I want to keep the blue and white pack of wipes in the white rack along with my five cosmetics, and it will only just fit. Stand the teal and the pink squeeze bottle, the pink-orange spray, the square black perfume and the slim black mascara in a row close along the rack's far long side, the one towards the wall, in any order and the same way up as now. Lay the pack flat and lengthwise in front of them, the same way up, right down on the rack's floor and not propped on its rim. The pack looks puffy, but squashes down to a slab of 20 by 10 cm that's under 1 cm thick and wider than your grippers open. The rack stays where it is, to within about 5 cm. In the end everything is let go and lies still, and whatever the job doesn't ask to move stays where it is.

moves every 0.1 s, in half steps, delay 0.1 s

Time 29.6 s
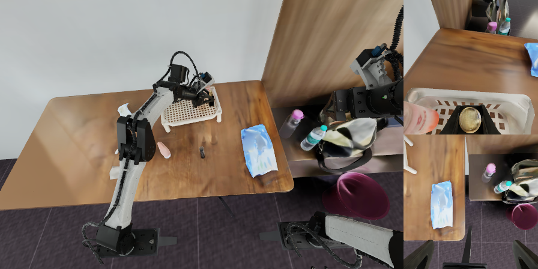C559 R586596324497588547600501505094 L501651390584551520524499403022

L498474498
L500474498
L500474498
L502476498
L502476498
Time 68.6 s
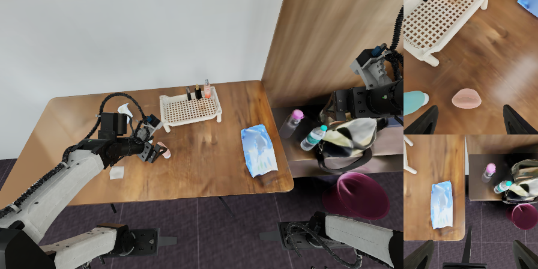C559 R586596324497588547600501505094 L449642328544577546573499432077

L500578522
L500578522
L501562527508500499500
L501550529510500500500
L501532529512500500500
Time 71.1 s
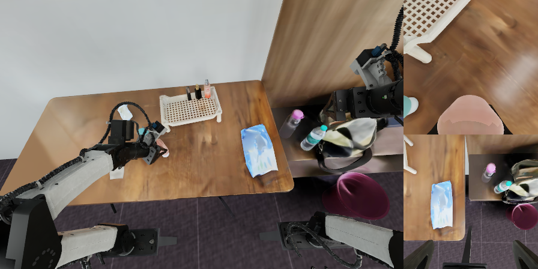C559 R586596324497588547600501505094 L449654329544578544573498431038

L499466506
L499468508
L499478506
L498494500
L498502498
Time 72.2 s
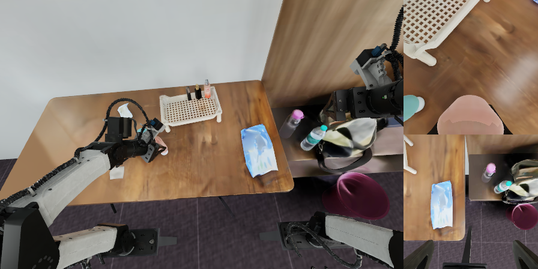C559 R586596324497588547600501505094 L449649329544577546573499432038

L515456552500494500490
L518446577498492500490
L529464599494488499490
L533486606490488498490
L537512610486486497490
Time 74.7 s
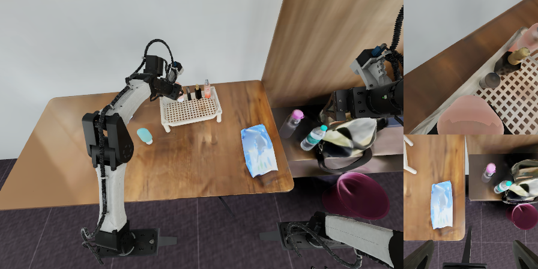C559 R586596324497588547600501505094 L462647398535576555584501445038

L501540508
L501540508
L501540508
L501540506
L501538504
L501522504
L501508504
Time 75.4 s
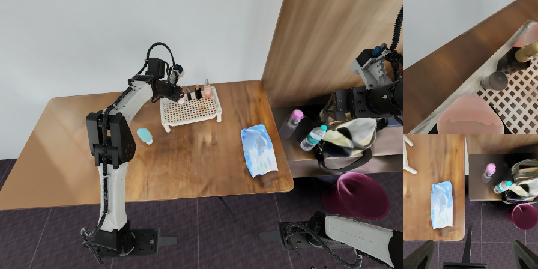C559 R586596324497588547600501505094 L462651399534577553584500445038

L502508502
L502508502
L502508502
L500508502
L500508500
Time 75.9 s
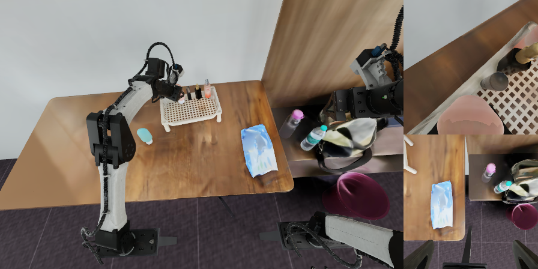C559 R586596324497588547600501505094 L462651399534577554584500446038

L500508498
L500508498
L501508496
L501508496
L501506496
L501506496
L499504496
L498502498
L498500498
hold
L500498498498500500536
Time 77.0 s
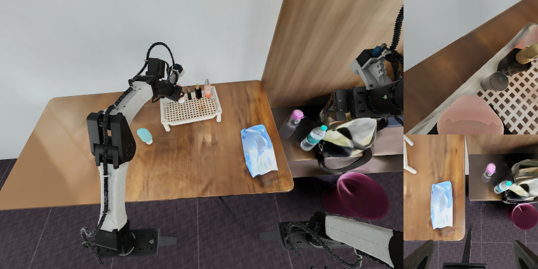C559 R586596324497588547600501505094 L462651400535577554584500446038

L498498498498500500536
L499486494498500500523
L498462491
L491426480
L483400468
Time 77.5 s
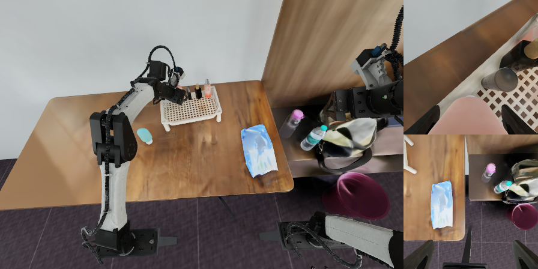C559 R586596324497588547600501505094 L462655399534578552584499446073

L469372448504496499500
L456340429506494499500
L441334410511480498500
L432344404513466498500
L425384391512448500500
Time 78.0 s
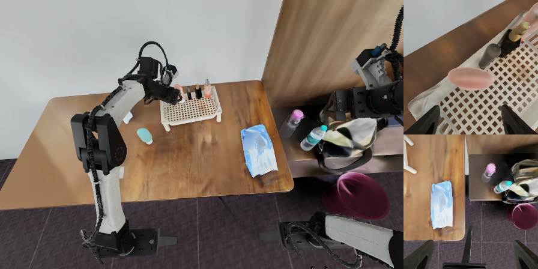C559 R586596324497588547600501505094 L456644389532580550587497450073

L419414398514434501500
L413440399516424501500
L410448406518418501500
L408456412522416502500
L408462414524416502500
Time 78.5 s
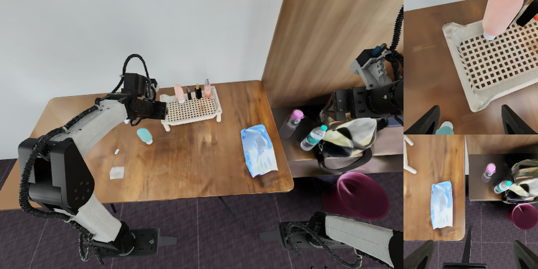C559 R586596324497588547600501505094 L442642364509583555599498486073

L411470419522420504500
L419474422522424504500
L435468443522438504500
L449464456522452504500
L467452480522468504500
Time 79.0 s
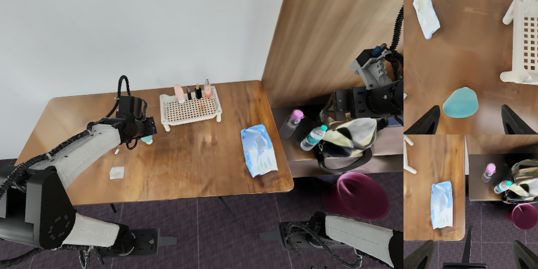C559 R586596324497588547600501505094 L427648348483583554596501529073

L481448490520480504500
L488446498517488505500
L492448497517492505500
L494448497515496505500
L494450497515496505500
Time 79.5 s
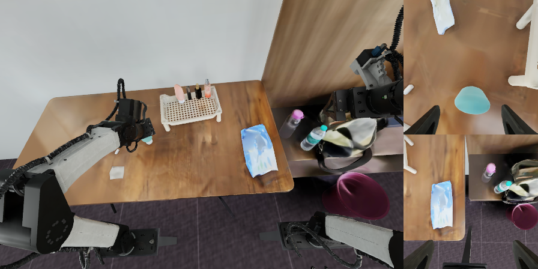C559 R586596324497588547600501505094 L425648346478581554593500538073

L496454497513498505500
L497470495509498504500
L499488496
hold
hold
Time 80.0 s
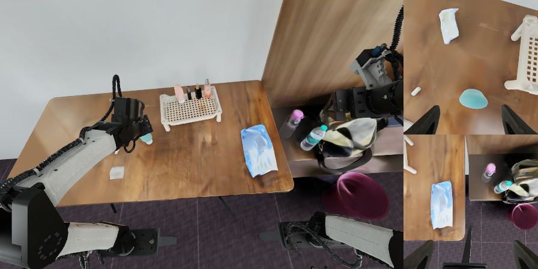C559 R586596324497588547600501505094 L424641346475577559592500539073

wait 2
L501512506
L502522511
L501544514
L503566519
L501586514
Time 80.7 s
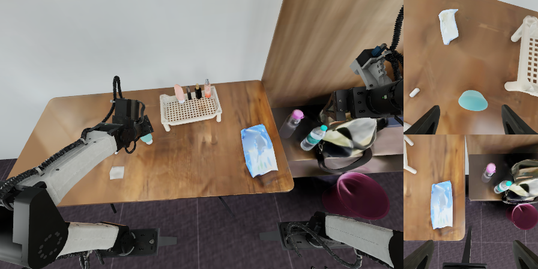C559 R586596324497588547600501505094 L424643347475576560592499539073

L502588513
L502572513
L501558516
L501542516
L501532514
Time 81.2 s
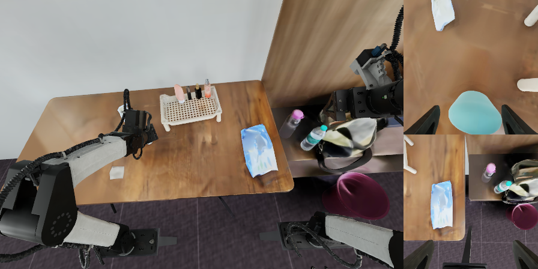C559 R586596324497588547600501505094 L424657347475578558592500539073

L500522510
L501518508
L499518504498502500492
L500520502496502499492
L500522500494502499484
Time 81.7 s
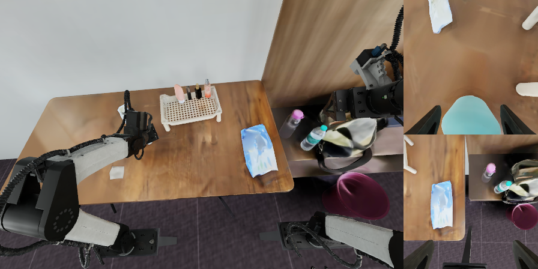C559 R586596324497588547600501505094 L425658348475576560592499539068

L500522500494502499484
L500518500496502499484
L500510500498502500484
L502504500498502500484
L502502500498502500484
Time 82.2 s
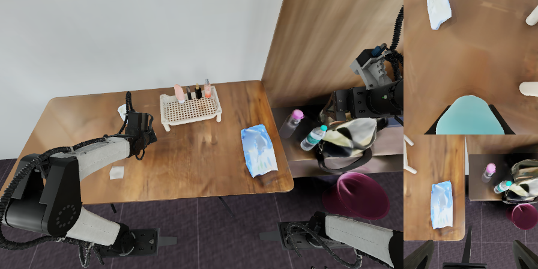C559 R586596324497588547600501505094 L425660348475577559592499539040

L502490498498502500484
L500478498498502500492
L501458496498502500492
L501438494498502500492
L501426494
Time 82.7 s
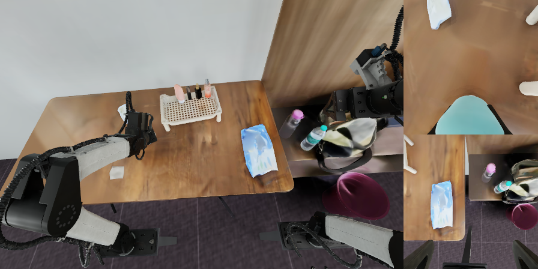C559 R586596324497588547600501505094 L425660348475578558592500539038

L502418498
L502432500
L500450498
L501464496
L500464498
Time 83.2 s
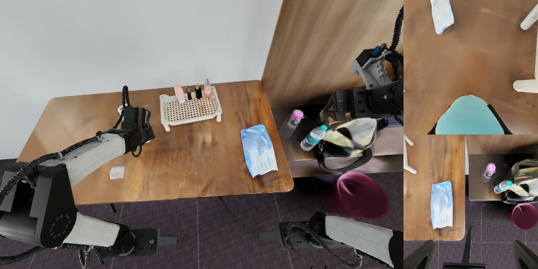C559 R586596324497588547600501505094 L425654347475578557592500539038

L502462502
L501460504506500499490
L503464507506502499490
L501474506
L500490502
